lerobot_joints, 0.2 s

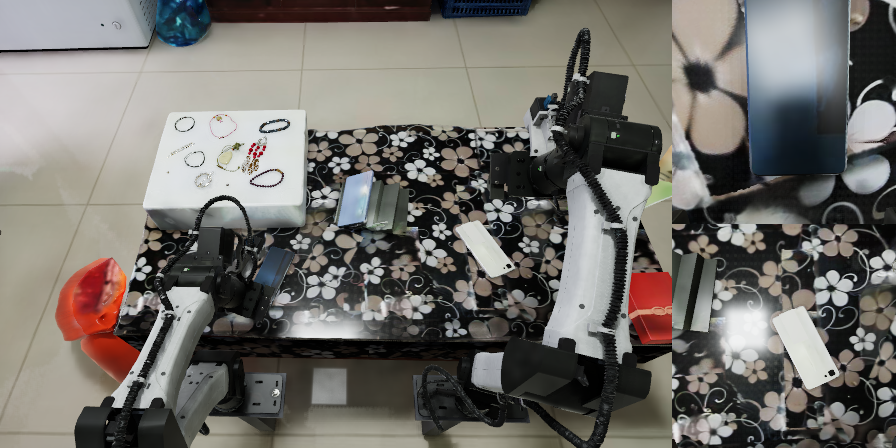R joints -14 77 99 -84 -7 -11, 275 -278 314, 49 0 -87, -2 -100 -1, 94. L joints 0 51 29 -49 6 18, 180 211 58, 31 -11 -94, -33 -94 0, 89. Camera -146 3 852, 54 3 -84, 2 -100 -2
{"right_j1.pos": -13.6, "right_j2.pos": 76.6, "right_j3.pos": 99.2, "right_j4.pos": -83.8, "right_j5.pos": -6.8, "right_j6.pos": -10.8, "right_grip.pos": 100, "left_j1.pos": -0.1, "left_j2.pos": 51.3, "left_j3.pos": 29.0, "left_j4.pos": -49.4, "left_j5.pos": 6.1, "left_j6.pos": 17.8, "left_grip.pos": 95}

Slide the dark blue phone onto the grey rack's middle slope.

{"right_j1.pos": -13.6, "right_j2.pos": 76.6, "right_j3.pos": 99.2, "right_j4.pos": -83.8, "right_j5.pos": -6.8, "right_j6.pos": -10.8, "right_grip.pos": 100, "left_j1.pos": -1.2, "left_j2.pos": 52.3, "left_j3.pos": 27.0, "left_j4.pos": -45.9, "left_j5.pos": 6.6, "left_j6.pos": 17.3, "left_grip.pos": 93}
